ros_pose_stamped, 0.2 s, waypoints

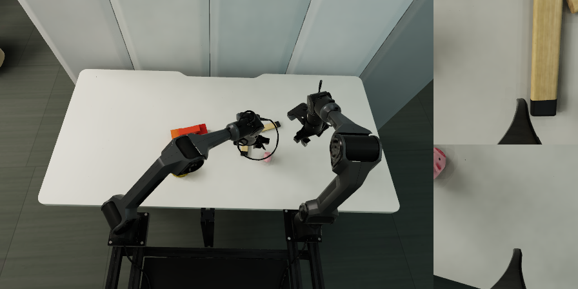R 297 -357 143, -6 -21 -98, 53 -83 15, 60. L 317 -124 59, 16 -2 -99, -16 -99 0, 59. Camera -189 25 1021, 47 -3 -88, -2 -100 2
right_pose: {position: {x: 0.2965, y: -0.3575, z: 0.1429}, orientation: {x: 0.956, y: 0.272, z: -0.058, w: 0.096}}
right_gripper: {position: 0.0600}
left_pose: {position: {x: 0.3170, y: -0.1244, z: 0.0594}, orientation: {x: 0.993, y: -0.081, z: 0.083, w: 0.006}}
left_gripper: {position: 0.0591}

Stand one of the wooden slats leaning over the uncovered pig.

right_pose: {position: {x: 0.2964, y: -0.3575, z: 0.1429}, orientation: {x: 0.956, y: 0.272, z: -0.058, w: 0.096}}
right_gripper: {position: 0.0588}
left_pose: {position: {x: 0.3260, y: -0.1238, z: 0.0256}, orientation: {x: 0.993, y: -0.077, z: 0.087, w: 0.010}}
left_gripper: {position: 0.0594}
